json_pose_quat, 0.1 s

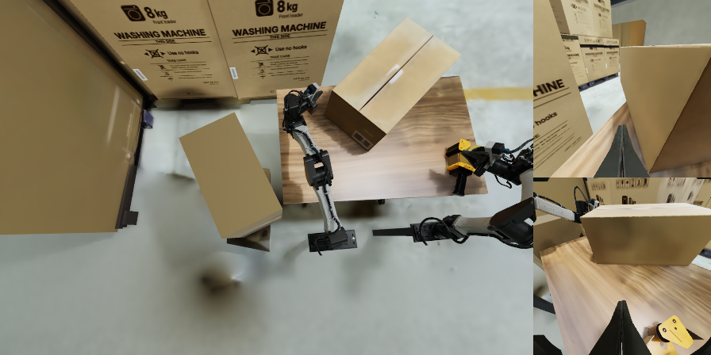R 291 -299 189, 68 65 -35, 69 -73 -2, 0. L 653 211 136, 53 -85 -6, -85 -53 0, 0. Camera 47 456 1193, 22 3 -97, -10 -99 -5
{"right": {"position": [0.291, -0.299, 0.189], "rotation": [0.217, -0.765, -0.300, -0.528], "gripper": 0.000}, "left": {"position": [0.653, 0.211, 0.136], "rotation": [0.334, 0.637, -0.352, 0.599], "gripper": 0.000}}

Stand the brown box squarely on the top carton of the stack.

{"right": {"position": [0.290, -0.299, 0.189]}, "left": {"position": [0.658, 0.194, 0.129], "rotation": [0.346, 0.637, -0.356, 0.590]}}
